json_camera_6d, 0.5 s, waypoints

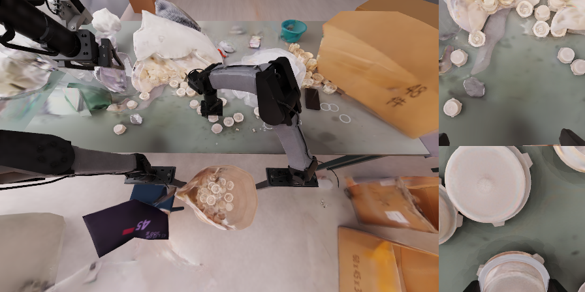R -33 -159 653, 2 30 95, 100 1 -2, 55. L -349 -245 373, 1 -10 99, 100 1 -1, 92. Camera 565, -1 -39 -92
{"right": {"position": [-0.033, -0.159, 0.653], "rotation": [0.015, -0.954, 0.299, 1.000, 0.009, -0.022], "gripper": 0.055}, "left": {"position": [-0.349, -0.245, 0.373], "rotation": [0.010, -0.995, -0.104, 1.000, 0.011, -0.011], "gripper": 0.092}}

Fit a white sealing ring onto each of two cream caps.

{"right": {"position": [0.025, -0.115, 0.564], "rotation": [0.017, -0.955, 0.296, 1.000, 0.012, -0.019], "gripper": 0.049}, "left": {"position": [-0.348, -0.245, 0.373], "rotation": [0.010, -0.994, -0.104, 1.000, 0.011, -0.012], "gripper": 0.092}}
